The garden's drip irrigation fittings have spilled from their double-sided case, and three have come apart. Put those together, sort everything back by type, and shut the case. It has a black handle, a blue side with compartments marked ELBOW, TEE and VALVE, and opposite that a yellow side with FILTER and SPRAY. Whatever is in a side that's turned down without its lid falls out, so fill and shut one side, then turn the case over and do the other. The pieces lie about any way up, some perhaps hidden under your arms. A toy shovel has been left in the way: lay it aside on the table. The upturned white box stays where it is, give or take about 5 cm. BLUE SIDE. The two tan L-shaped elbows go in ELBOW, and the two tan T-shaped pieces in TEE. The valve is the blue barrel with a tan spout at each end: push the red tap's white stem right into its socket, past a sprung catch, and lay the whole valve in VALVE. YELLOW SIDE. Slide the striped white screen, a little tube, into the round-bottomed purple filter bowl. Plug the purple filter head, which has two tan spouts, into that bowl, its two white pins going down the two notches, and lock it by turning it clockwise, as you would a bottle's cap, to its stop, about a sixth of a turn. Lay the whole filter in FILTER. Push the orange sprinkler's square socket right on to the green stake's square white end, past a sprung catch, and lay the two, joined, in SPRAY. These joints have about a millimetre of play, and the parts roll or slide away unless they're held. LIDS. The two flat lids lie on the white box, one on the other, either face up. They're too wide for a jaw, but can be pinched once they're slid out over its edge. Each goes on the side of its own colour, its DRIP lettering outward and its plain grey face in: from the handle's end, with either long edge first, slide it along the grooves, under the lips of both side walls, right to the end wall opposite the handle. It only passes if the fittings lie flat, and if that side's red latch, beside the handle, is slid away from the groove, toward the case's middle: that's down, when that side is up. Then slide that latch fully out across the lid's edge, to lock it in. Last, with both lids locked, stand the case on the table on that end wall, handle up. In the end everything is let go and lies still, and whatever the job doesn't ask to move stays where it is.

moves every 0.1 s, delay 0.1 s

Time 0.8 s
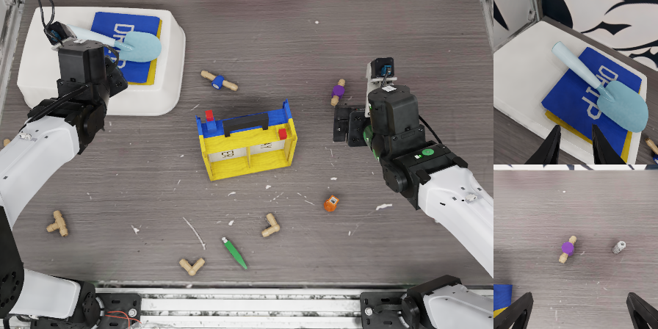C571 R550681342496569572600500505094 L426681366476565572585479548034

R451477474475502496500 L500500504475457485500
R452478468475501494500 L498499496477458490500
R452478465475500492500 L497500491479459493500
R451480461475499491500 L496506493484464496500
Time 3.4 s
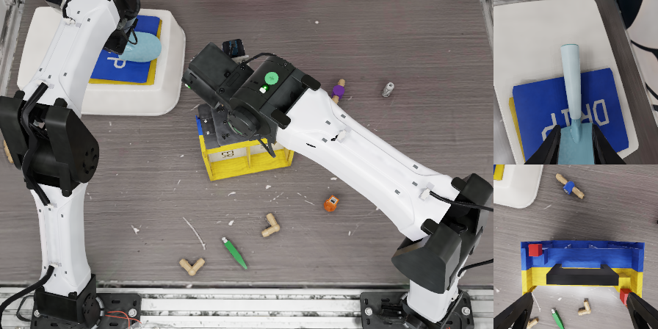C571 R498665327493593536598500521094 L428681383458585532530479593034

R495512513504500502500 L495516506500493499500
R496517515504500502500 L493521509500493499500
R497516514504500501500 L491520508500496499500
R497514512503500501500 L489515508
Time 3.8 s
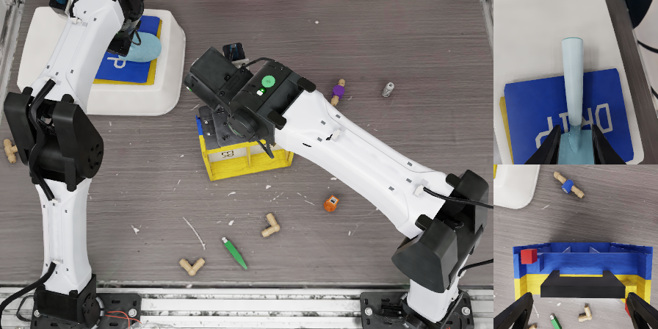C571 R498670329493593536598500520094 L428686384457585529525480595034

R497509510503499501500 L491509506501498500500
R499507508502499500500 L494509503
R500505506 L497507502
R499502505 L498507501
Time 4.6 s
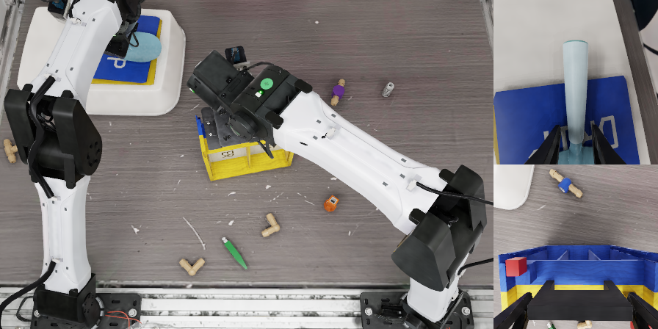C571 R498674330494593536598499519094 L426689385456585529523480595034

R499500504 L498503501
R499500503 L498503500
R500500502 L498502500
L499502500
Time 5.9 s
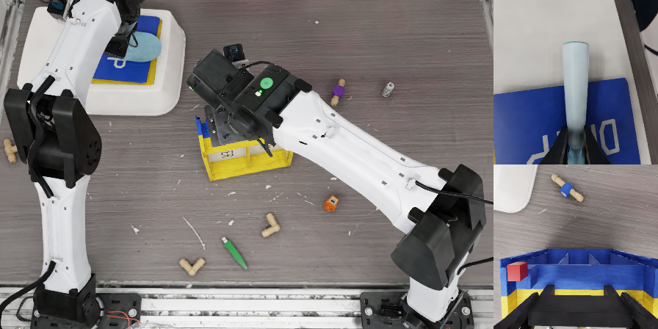C571 R497674332493592538598499520080 L425690385456585528523480595017

hold
hold
hold
L500488501502506499490
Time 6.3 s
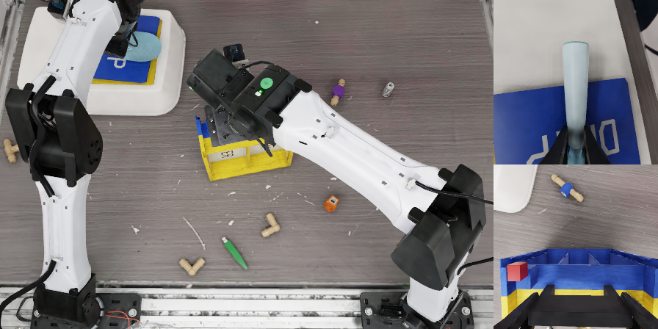C571 R497674332493592538598499520080 L425690385456585528523480595017

L499477502504511499490
L494472493506517500490
L488467483508522499490
R502501499499500499490 L481468468509525499490
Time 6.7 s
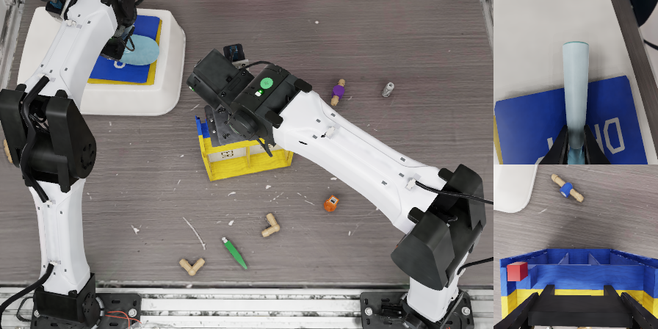C571 R497674332493592538598499520080 L423690382458586530531483593017

R504502498 L478469464511527499490
R505497494497499497490 L478475460511528499490
R507492490495497496490 L479481459510529499490
R497476487493488499490 L480488457509530500490
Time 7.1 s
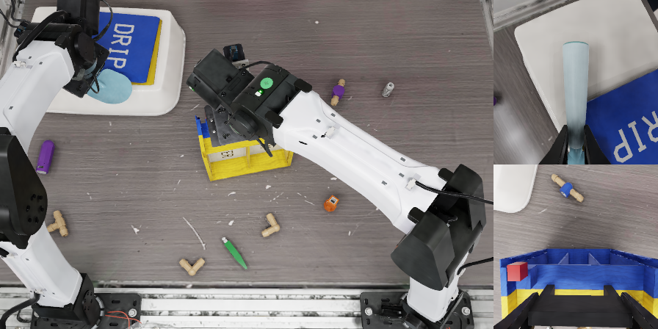C571 R497674332493592537598499520080 L413688362466587535550485585017

R487461484492478502490 L480492455508531500490
R466453482494465511490 L481494454508532500490
R448450482497455519490 L483495454509532500490
R441459481500451522490 L484497454509533500490
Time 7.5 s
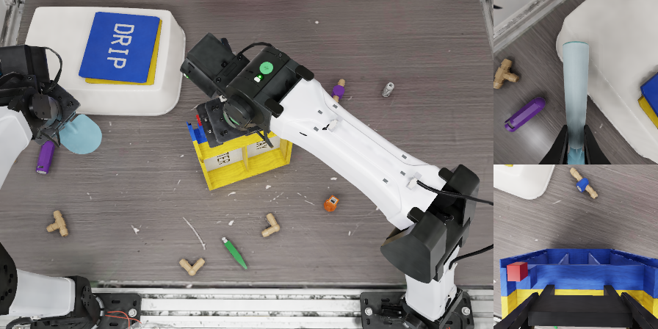C571 R493666329486594530592502539080 L403691341476589540567485572017

R438466481502450523490 L486499454509535500490
R438473481505452524490 L486500454510535500490
R436472482508453527490 L487501454511536501490
R434470481511453530490 L487503455511535502490
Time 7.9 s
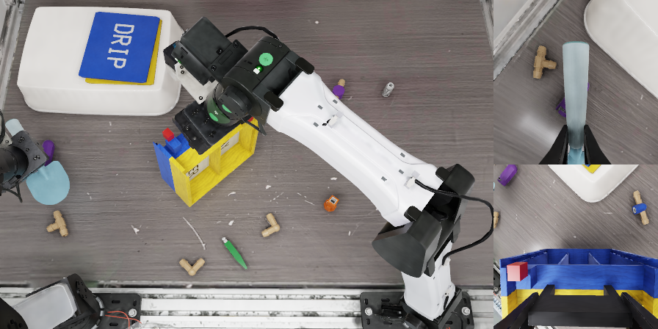C571 R480661325462591517567514573080 L393694321488589544581483557017

R433470480513453531490 L487505455511535503490
R435475479515453532490 L483508458510532505490
R436479478516453532490 L478510460510530508490
R439482477517454533490 L481518473508523507490
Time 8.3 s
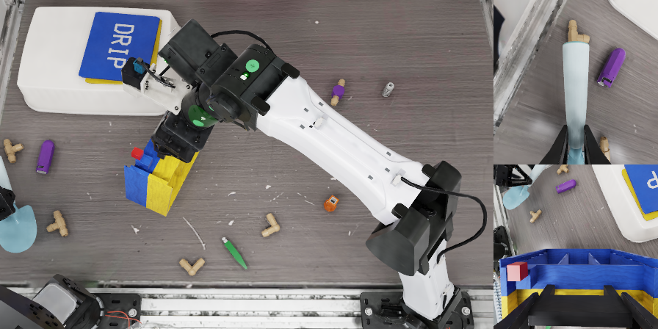C571 R466660321441581505530516594080 L382698302497588548589481540017

R439481478518455535490 L484523483507515505490
R446486479517460534490 L495520498507509503490
R453489481515464532490 L498516505508504503490
R467494484509474524490 L501508508508503502490
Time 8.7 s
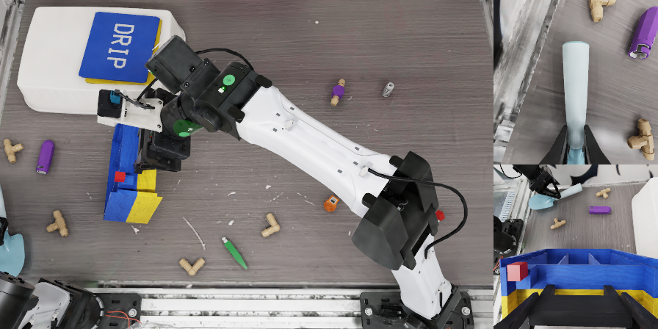C571 R453667317428569490493507599080 L377708293502588547593480532017

R478496487504483517490 L503504508507502501490
R484487489502489514490 L502499509507502501490
R487481491501491512490 L503497509507502501490
R489480491500493511490 L503497508507502501490
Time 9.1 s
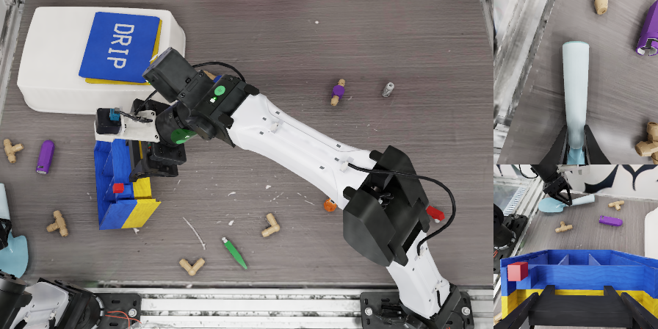C571 R449672316425564484480502598080 L377710293503588547593480532017

R490480491500493510490 L504497508507502501490
R490480491500493510490 L504497508507502501490
R490480491499493510490 L504498507506502501490
R490480491499494509490 L503498506505502501490
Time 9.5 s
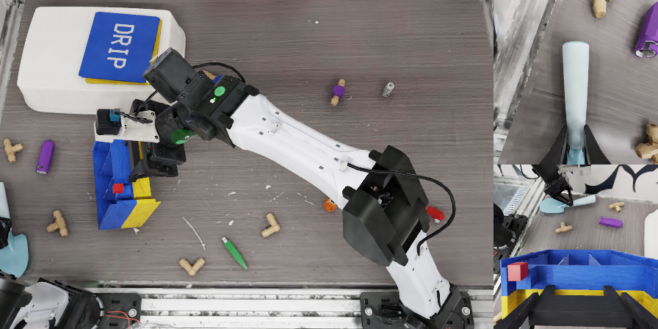C571 R448672316424563483479501598080 L377710294502587549593480531017

R492482492500495508490 L503498505504502501490
R494485494500496506490 L503498504503501500490
R496488497500497504490 L502498502
R499490499500499503490 L502498501
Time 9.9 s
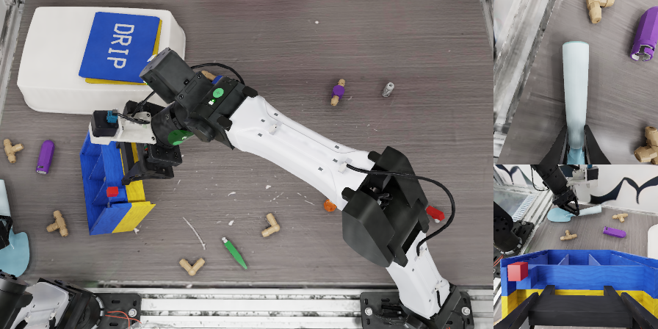C571 R446670314422559480475501597080 L377710295502586551593480530017

R499492501 L501498501
R500495502 L501498501
R501496502
R501496502
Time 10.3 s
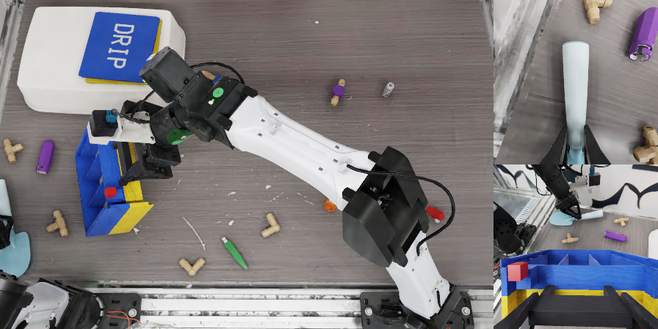C571 R446668313421557478473501596080 L378710295502585552593479530017

R501496502
R501496502
R501497501
R501498501
R501498500 L498499500
hold
L498499501
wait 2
L498499500
R497499502502500503505 L498499500501500501529
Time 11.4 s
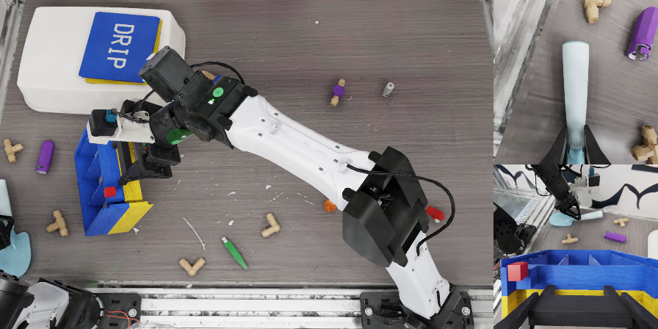C571 R445668313421557478474500596080 L378710295503585552593479530017

R494499504504500507500 L498499501501500501529
R498508504504499508500 L502500500500501500524
R504518502503498507500 L505501498499502498500
R516521501501497504500 L513495490497504495500
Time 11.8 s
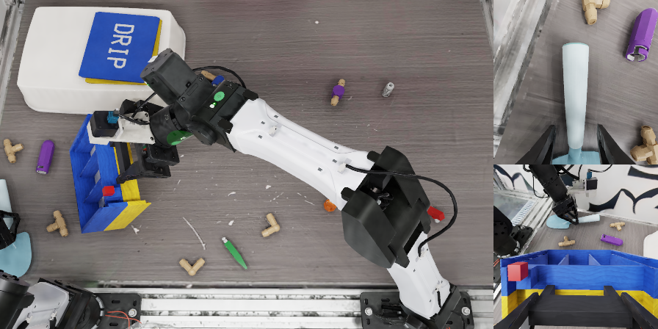C571 R445670314418554479474497596080 L378710295503585553593478529045

R524518504501497503500 L521489482496506493500
R533515509502497503500 L521471474493510496500
R539521510503497502500 L521456469491514499500
R541530511503497501500 L513457484485529508500
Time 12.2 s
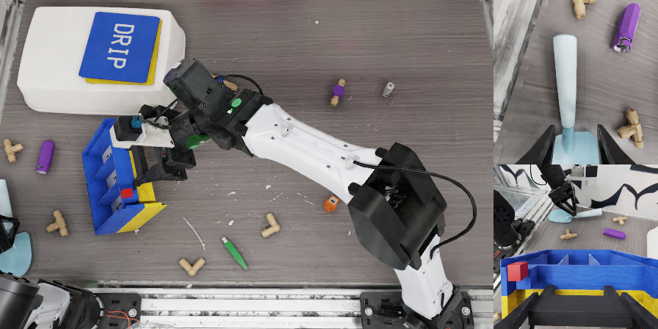C571 R451674315417551478473496596080 L380703291507586551594478525045

R543539511503498499500 L510468498479541515500
R542548511502499497500 L510487520476551516500
R542557512502500495500 L506498531475554517500
R539562511501500493500 L499506541475555516500
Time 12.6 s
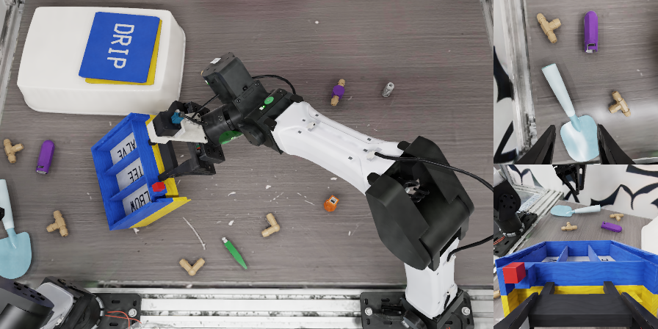C571 R463678319414545477471494596080 L381690297508593537599497486045

R536566510501501492500 L493508546476556517500
R531567508501502491500 L486511553479555517500
R527569507500502490500 L481514557480553516500
R522567505499502489500 L479521553484544514500
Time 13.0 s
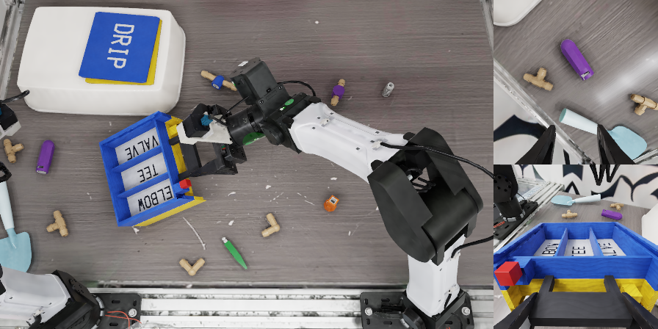C571 R471685321413544477471493595080 L381690319508599515574505433045

R521567503498503488500 L479528548487535512500
R519565500497503487500 L487530524489521507500
R517562499497503486500 L493529510491510503500
R515559498498503486500 L497521498493504502500
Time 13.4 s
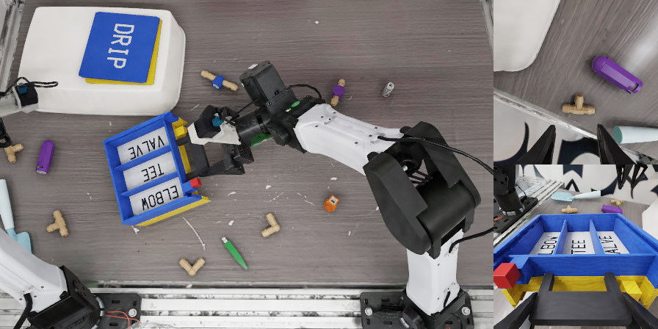C571 R474690322412542476471494595080 L376697336502600505547504412045

R514557497498503486500 L496513497495502502500
R514555498499503486500 L497509496496502502500
R514554498498503486500 L497509496495502502500
R513554498498503486500 L497509495495502502500
